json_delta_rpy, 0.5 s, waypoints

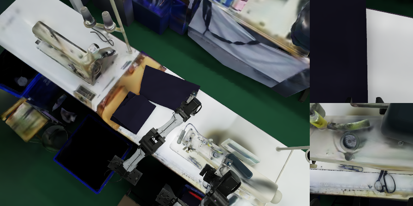R 276 -215 301, 44 3 -90, 4 -100 -2, 95. L 577 52 43, 57 -2 -82, 13 -98 12, 26. Camera 172 77 1389, 21 13 -97, 55 -84 0

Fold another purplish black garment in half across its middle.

{"right": {"position": {"x": 0.0, "y": 0.1, "z": 0.1}}, "left": {"position": {"x": 2.1, "y": -3.9, "z": -19.0}, "rotation": {"roll": 0.5, "pitch": 0.0, "yaw": -0.5}, "grip": 0.29}}
